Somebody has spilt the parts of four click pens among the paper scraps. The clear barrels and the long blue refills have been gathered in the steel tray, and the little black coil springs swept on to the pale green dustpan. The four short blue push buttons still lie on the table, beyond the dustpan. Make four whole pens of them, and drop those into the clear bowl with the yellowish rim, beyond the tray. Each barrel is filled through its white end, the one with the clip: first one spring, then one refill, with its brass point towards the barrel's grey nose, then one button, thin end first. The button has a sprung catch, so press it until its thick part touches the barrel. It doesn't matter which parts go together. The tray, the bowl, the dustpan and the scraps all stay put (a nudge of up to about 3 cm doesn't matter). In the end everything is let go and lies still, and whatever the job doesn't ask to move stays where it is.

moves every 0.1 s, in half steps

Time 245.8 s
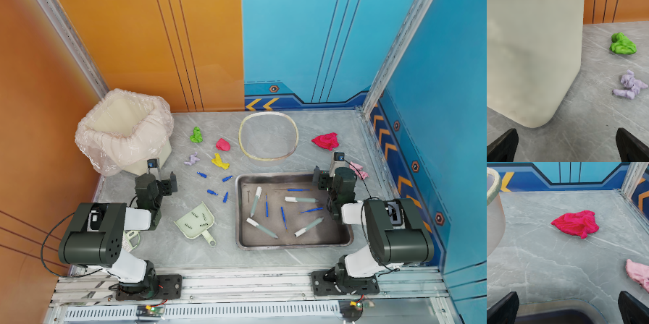C557 R575707381507544590600497493092 L416708376484543589599510513093

R499472503500500500460 L506480488500500500460
R499446503500500500460 L513458474500500500460
R479436505491496504464 L531448474493504500460
R459432511484492509485 L546452478484508499477
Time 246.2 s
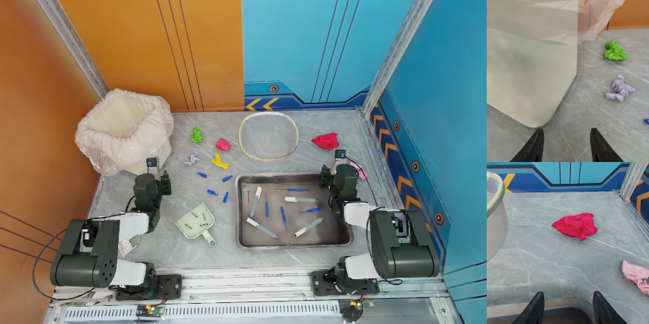C557 R575701381507546589600498494042 L419701374486542590599510511039

R438464501467490513492 L557482487467514498486
R427500482454490515500 L560500495457516498500
R426522463446492513500 L562506491453516498500
R431522453443494513500 L567508485450518498500
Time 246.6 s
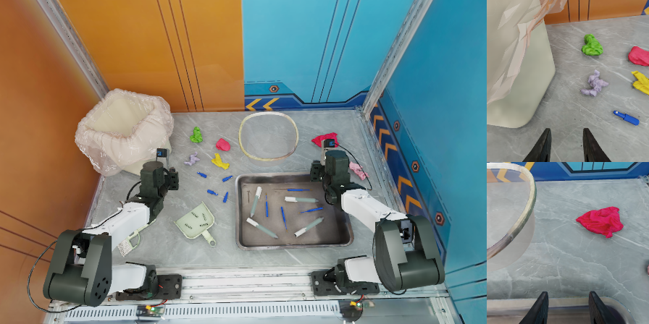C557 R563698380497561579600503501038 L429697375495556583600510500031

R435512445444496510500 L567506473450520498500
R440506437445496509500 L565506465448520499500
R442504423443498505500 L561506451445520501500
R449504411441498502500 L562502442445520501500
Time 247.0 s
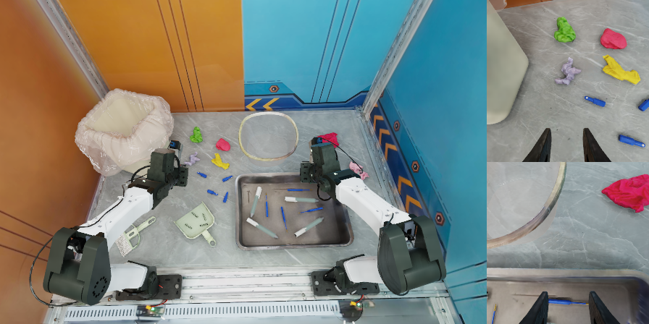C557 R552697373491578562600507505038 L440694373504572570599508487031

R456498401440500498500 L556494433446518503500
R466492397441500495500 L548490425446516503500
R483496415452502494500 L530498434456512503500
R490490412454504490500 L524494430457510505500
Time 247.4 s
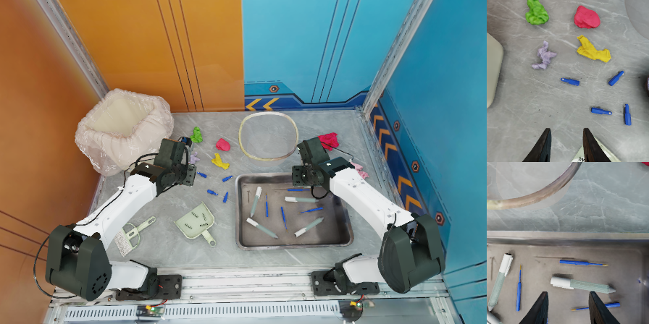C557 R545694362491590543600508506038 L448690366509584554597504477031

R495488409456504489500 L519494426458510507500
R491480414460502488500 L523484431461512507500
R500478422465502488500 L517482437467510505500
R507482432468504488500 L508488441470506506500
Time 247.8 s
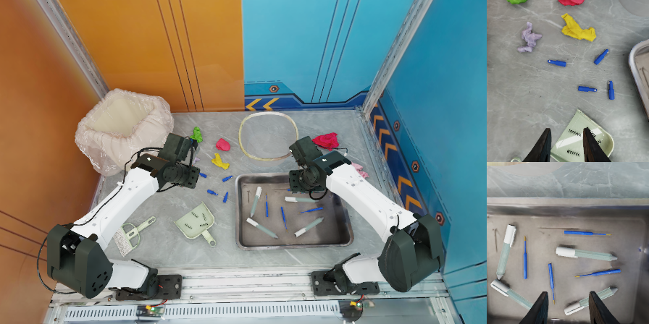C557 R542691352494596529600505506038 L452686359511590541595502470031

R510484440473504489500 L504494446473504507500
R508484448477504491500 L503494454477504506500
R507486454482502491500 L503494462481504504500
R506484462483502492500 L502494467483502504500
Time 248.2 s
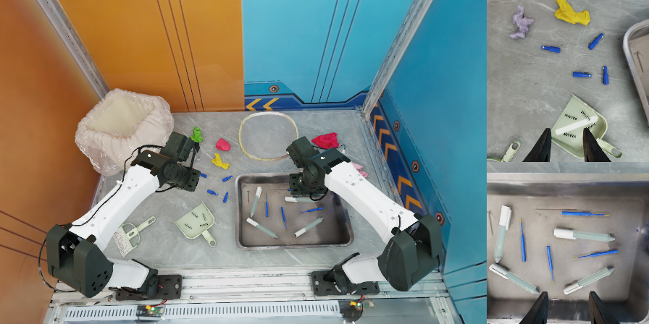C557 R543689346497598520600502505038 L453685354510594534595501468031

R506486467485502493500 L503492469485502503500
R506486469485502493500 L502492472486502505500
R506486469487502495500 L503492473486502505500
R503488473488502494500 L501494477488502504500
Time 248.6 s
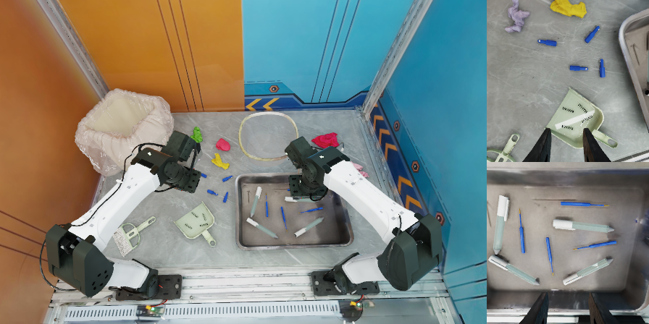C557 R543688343499599516600500504038 L454683351509595530594501467031

R504490478491502494500 L501498480489502502500
R505492482492500496500 L499500484492500503500
R505494487493500497500 L498500487494500502500
R505494489495500496500 L499498488494500502500
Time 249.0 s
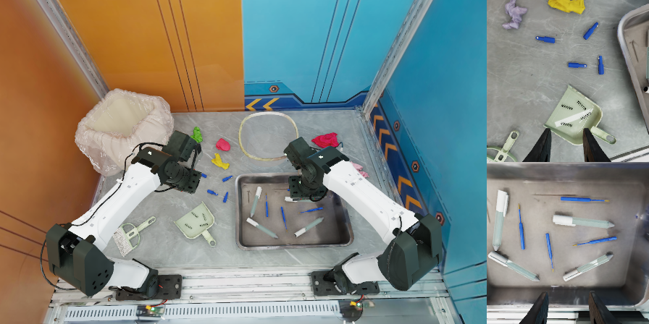C557 R542687342499599515600500505038 L454683350509595528594501467031

R506492491495502496500 L498498489494500502500
R506492491495502496500 L499498491
R504494492 L499500496
R505498494 L499502496
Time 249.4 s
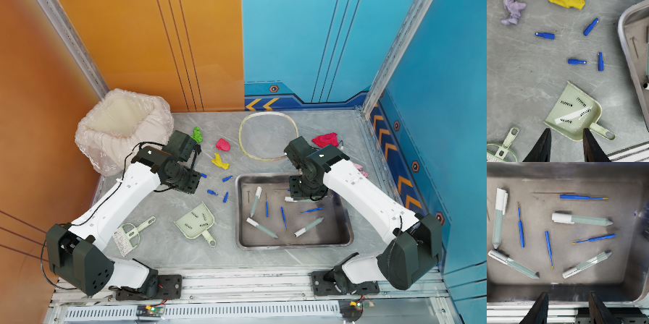C557 R543686341500599513600499504038 L454683349509596526594501467031

R504500495
hold
hold
hold
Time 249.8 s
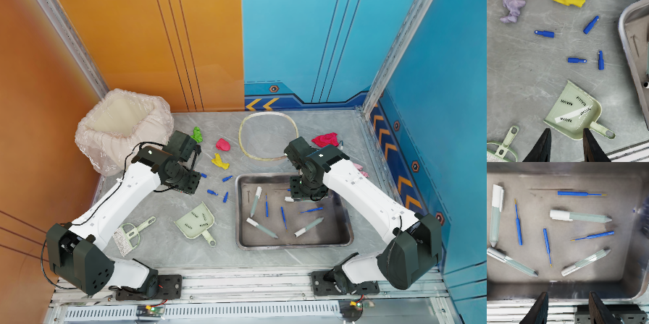C557 R543687340501599512600499504038 L454683349508596526594501467031

hold
R482504512498504501500 L500512500496486498500
R464510522497508502500 L500526500491472494500
R450516530495512503500 L499538498488460494500
R444520529495516503500 L498546497485454493500
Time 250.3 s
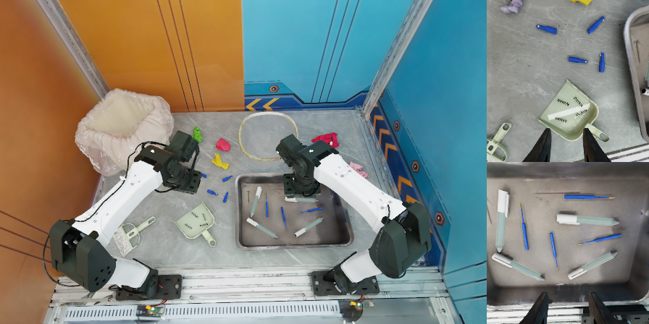C557 R537689344503600509600497500038 L454686349507597523598497481031

R443520527496518505500 L497550495485450493500
R440520526497520507500 L495552493485450493500
R441522524497520507500 L494552492485448493500
R441524524496520508500 L493552490484448494500
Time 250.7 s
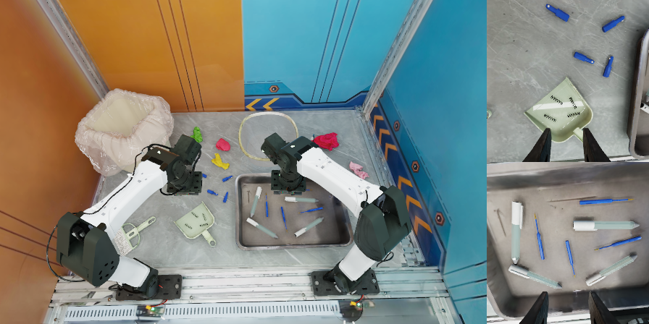C557 R529692347503600507600498493038 L454692348506598518600493502031

R440526522495520506500 L492552491485446496500
R440528519495520506500 L490552490485446496500
R441532516496518505500 L491554487485446496500
R443534513496518505500 L490552485484446499500
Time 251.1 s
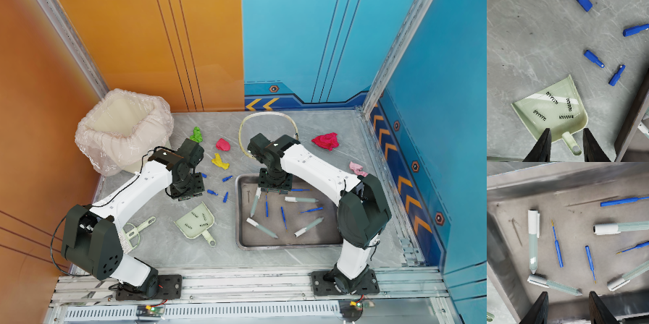C557 R520697350503600504599498485038 L454698347504599512596492527031

R445534511495518503500 L489552484484444499500
R443534513495518503500 L488552482484444499500
R444536510495518503500 L485552479486444500500
R446540506493518505500 L485552479484444501500
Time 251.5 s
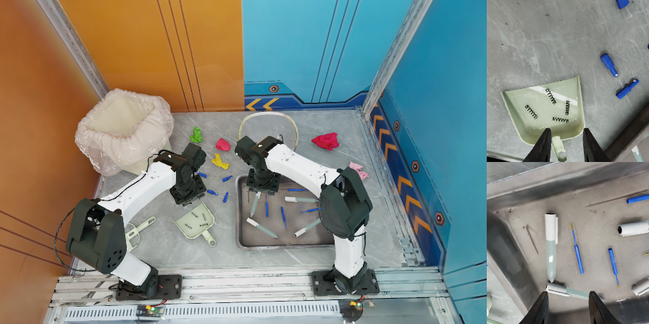C557 R512702352503600502597497478038 L453704346503600507586494551031

R453540503495518503500 L482550478485446503500
R461538503495516503500 L482548478485450503500
R470532502497512502500 L482540478488458504500
R480524502497508502500 L484538480489468502500
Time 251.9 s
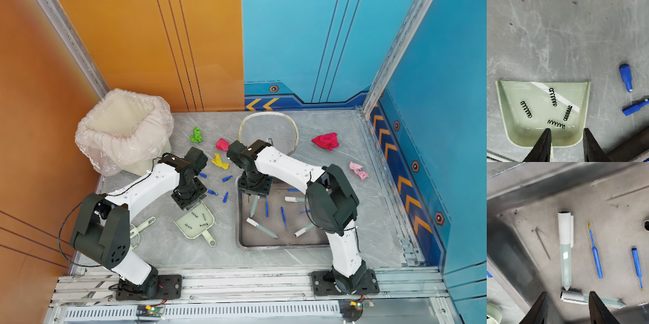C557 R506708352503600499596497472038 L453709344501600503573497568031

R488520501498506504500 L485538481489476502500
R493516500 L485538481491482504500
R496516498 L483538482491486504500
R499520496 L483536482491488504500
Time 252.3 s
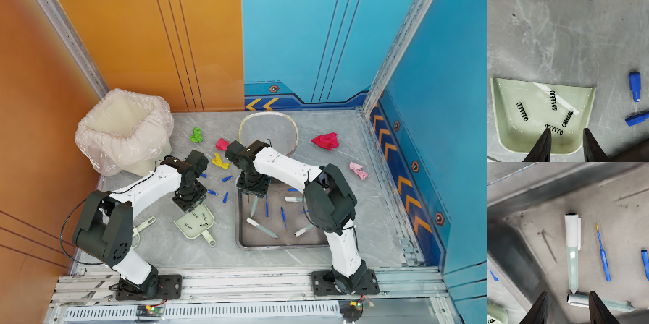C557 R504709353501600501595499470038 L453713344501600502568498573031

R503524493 L483534482491488504500
R506528491 L483534482491488504500
R508528490493500497500 L483528482492490503500
R509526489493500497500 L483522482492492503500
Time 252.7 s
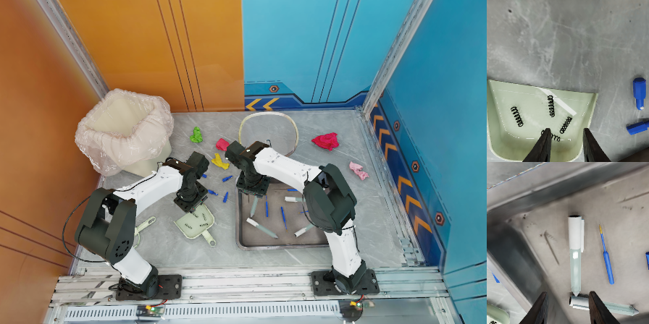C557 R504710354501600501595500470038 L453715344501600502565498576031

R508522490493500497500 L483518482492494503500
R508518490495500496500 L482516481492496503500
R509518489495500496500 L482516481491496504500
R509518489495500496500 L481516479491496504500
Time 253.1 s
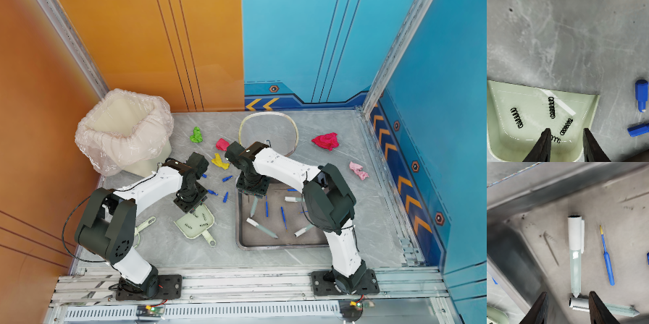C557 R504711353501600501595499470038 L453716344501600502564498577031

R508516490 L484512484493498505500
R504510492 L490508485495498503500
R502504496 L494504492
L497500495
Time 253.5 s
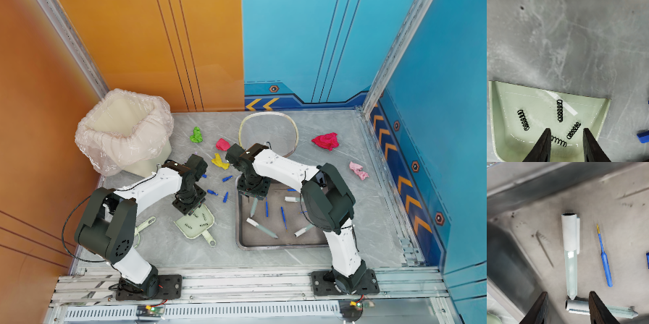C557 R505712352502600499595497470038 L451717342500600499564500577031

hold
hold
hold
hold
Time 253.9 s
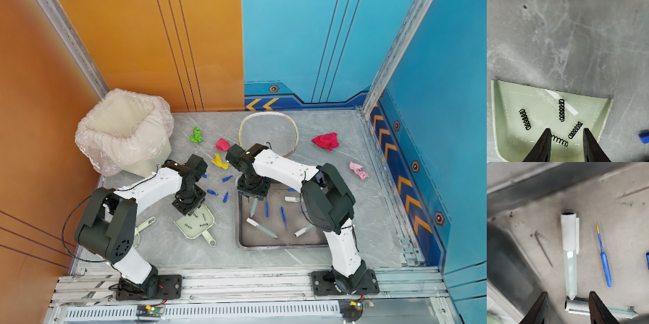C557 R505713352502600499595497470038 L451717342500600499563501577031

hold
hold
R501514502500496500495 L489510502500500500487
R505530504500492500495 L481518504500500500486
R505530504500492500500 L481518504500502500492
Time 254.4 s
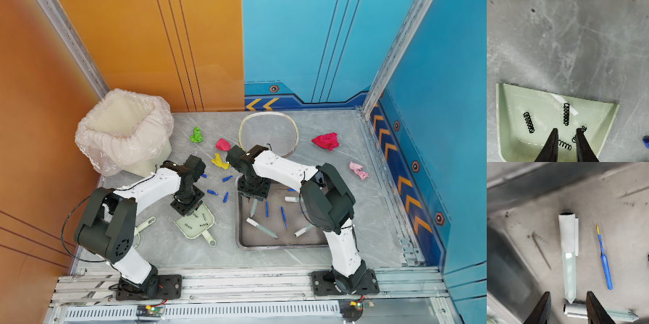C557 R506715352503600498595497470033 L449718341500600497562502579018

R503530505501494502500 L486522507
R500530507 L492524510504506499500
R500524507 L495520511504506499500
R498522508 L498520511504504499500
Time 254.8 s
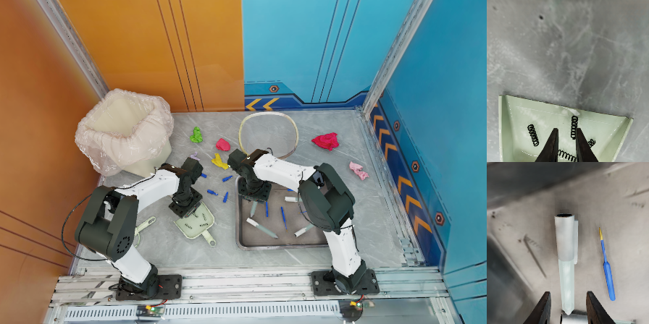C557 R506718351502600499596497472033 L447721341499600497562503578017

R497522509 L502518513506504498500
R499526506 L501518512504504499500
R502528503 L500518510
R502526503 L500518510
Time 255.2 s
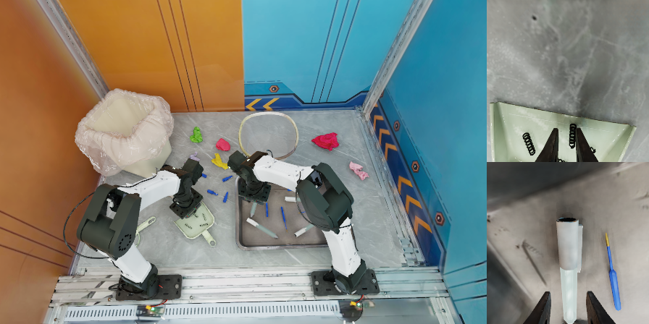C557 R506721352502600499596498472033 L447724341500600497562503578017

R501524504 L501518509
R499520506 L500516507
R502516506 L501510509
R502512506 L501508509
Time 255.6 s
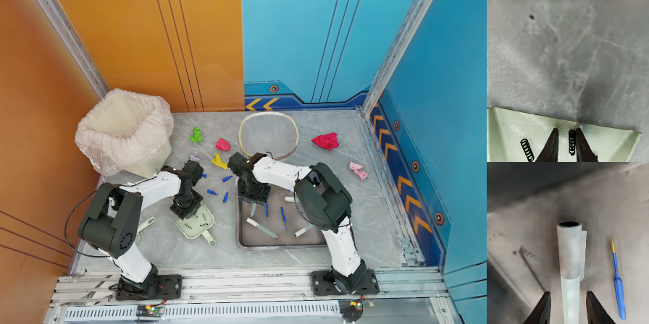C557 R505723352502600499596498472033 L447725341499600497562503578017

R502508503 L500508507
R502508503 L500508507
R504508502 L500508507
R504508502 L499508506
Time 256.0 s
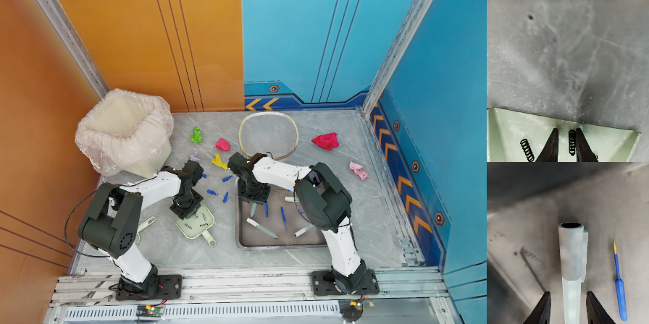C557 R505723352501600499596498472033 L447725341499600497563503578017

R503506501 L499506506
R501504502 L499506506
L499508506
L499506506
